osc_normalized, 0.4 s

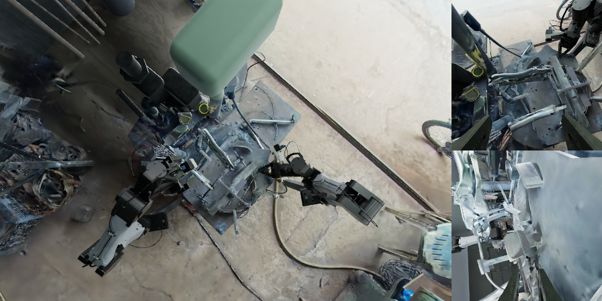R 161 -146 881, 14 93 -34, -7 -34 -94, 23. L 220 137 1143, 25 -66 -71, -93 -36 0, 78. Camera 212 0 2073, 5 0 -100, -16 -99 -1

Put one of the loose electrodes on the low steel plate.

[-0.002, 0.036, -0.015, -0.013, 0.013, 0.019, 0.49, 0.000, 0.000, 0.000, 0.000, 0.000, 0.000, -0.68]
